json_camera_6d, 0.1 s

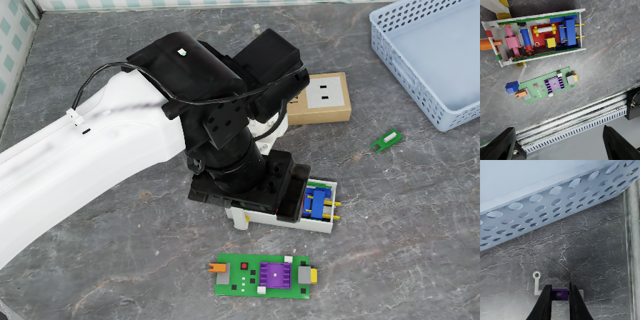R 539 -65 749, 5 -14 99, 100 -6 -6, 17. L 26 56 564, 29 51 81, 90 15 -42, 87. Camera 713, -9 -47 -88
{"right": {"position": [0.539, -0.065, 0.749], "rotation": [-0.067, -0.988, -0.138, 0.997, -0.060, -0.056], "gripper": 0.017}, "left": {"position": [0.026, 0.056, 0.564], "rotation": [0.332, -0.845, 0.418, 0.897, 0.145, -0.418], "gripper": 0.087}}

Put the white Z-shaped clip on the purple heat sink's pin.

{"right": {"position": [0.519, -0.084, 0.705], "rotation": [-0.107, -0.985, -0.137, 0.994, -0.104, -0.032], "gripper": 0.011}, "left": {"position": [0.014, 0.053, 0.557], "rotation": [0.529, -0.767, 0.364, 0.782, 0.274, -0.559], "gripper": 0.088}}
